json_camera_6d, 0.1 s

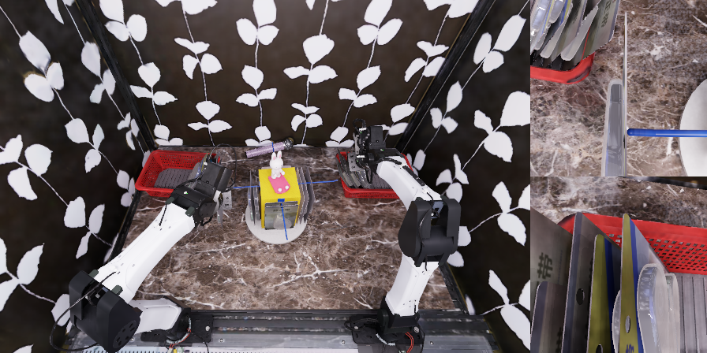R 349 -57 960, 13 -3 99, 98 -13 -13, 19. L -151 60 800, -7 -3 100, 100 -6 7, 3. Camera 874, 1 -63 -78
{"right": {"position": [0.349, -0.057, 0.960], "rotation": [-0.130, -0.991, -0.017, 0.983, -0.126, -0.130], "gripper": 0.019}, "left": {"position": [-0.151, 0.060, 0.800], "rotation": [-0.053, -0.998, -0.036, 0.996, -0.055, 0.071], "gripper": 0.003}}

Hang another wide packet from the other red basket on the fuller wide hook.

{"right": {"position": [0.350, -0.059, 0.959], "rotation": [-0.118, -0.992, -0.042, 0.983, -0.111, -0.146], "gripper": 0.020}, "left": {"position": [-0.142, 0.063, 0.803], "rotation": [-0.034, -0.999, -0.025, 0.998, -0.035, 0.055], "gripper": 0.000}}
